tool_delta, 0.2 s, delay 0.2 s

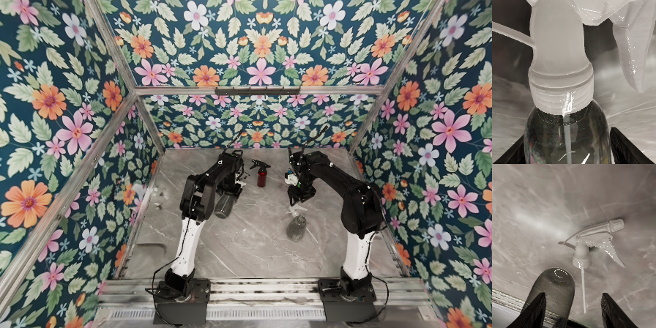R 226 799 437, -10 98 -19, 91 17 38, 51. L -87 872 500, -6 98 -17, 94 0 -33, 71. Camera 903, 0 77 64, 100 0 0

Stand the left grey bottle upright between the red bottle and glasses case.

R500500500500500500501 L500497501500501499477
